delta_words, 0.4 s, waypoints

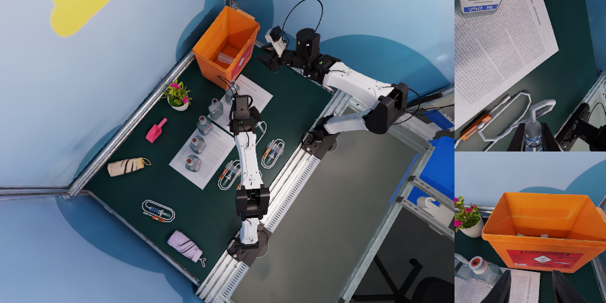R 135 679 521, -82 37 44, 48 2 88, 40. L 117 808 306, 38 80 46, 75 -56 35, 17. Camera 941, 0 98 18, 100 0 0

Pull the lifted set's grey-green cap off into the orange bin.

R right 29 down 2 near 66 tipaway 3 ccw 5 tipleft 8 open 1 L left 6 up 55 away 13 tipaway 5 ccw 12 tipright 8 close 17
